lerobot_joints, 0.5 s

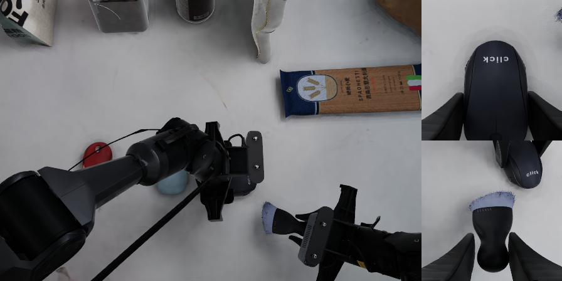R joints 11 73 -9 -94 -30 37, 168 -152 74, 30 57 -76, 95 -28 17, 28. L joints -49 119 -71 -17 36 53, 258 -28 23, 2 -27 -96, -100 -5 -1, 53. Camera 20 -10 987, 31 1 -95, 3 -100 0
{"right_j1.pos": 11.1, "right_j2.pos": 73.5, "right_j3.pos": -9.1, "right_j4.pos": -94.0, "right_j5.pos": -30.2, "right_j6.pos": 37.1, "right_grip.pos": 28, "left_j1.pos": -49.1, "left_j2.pos": 119.1, "left_j3.pos": -71.2, "left_j4.pos": -16.7, "left_j5.pos": 36.1, "left_j6.pos": 53.3, "left_grip.pos": 54}

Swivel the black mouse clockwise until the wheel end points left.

{"right_j1.pos": 11.1, "right_j2.pos": 73.5, "right_j3.pos": -9.1, "right_j4.pos": -94.0, "right_j5.pos": -30.2, "right_j6.pos": 37.1, "right_grip.pos": 0, "left_j1.pos": -49.1, "left_j2.pos": 119.8, "left_j3.pos": -72.3, "left_j4.pos": -17.3, "left_j5.pos": 37.4, "left_j6.pos": 54.1, "left_grip.pos": 43}
